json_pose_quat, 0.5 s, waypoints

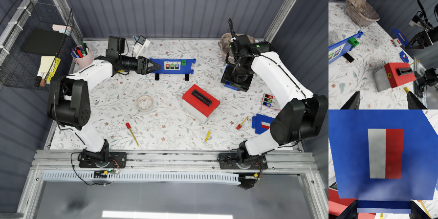R 285 -256 164, 18 -4 -98, -41 -91 -4, 60. L 361 73 203, 15 -94 -31, -72 -32 62, 57. Camera -196 23 840, 47 2 -88, 1 -100 -1
{"right": {"position": [0.285, -0.256, 0.164], "rotation": [0.001, -0.973, 0.209, -0.094], "gripper": 0.060}, "left": {"position": [0.361, 0.073, 0.203], "rotation": [0.513, 0.760, -0.279, 0.286], "gripper": 0.057}}

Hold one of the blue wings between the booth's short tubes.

{"right": {"position": [0.325, -0.195, 0.192], "rotation": [0.000, -0.960, -0.207, -0.190], "gripper": 0.019}, "left": {"position": [0.355, 0.069, 0.200], "rotation": [0.523, 0.755, -0.282, 0.277], "gripper": 0.058}}
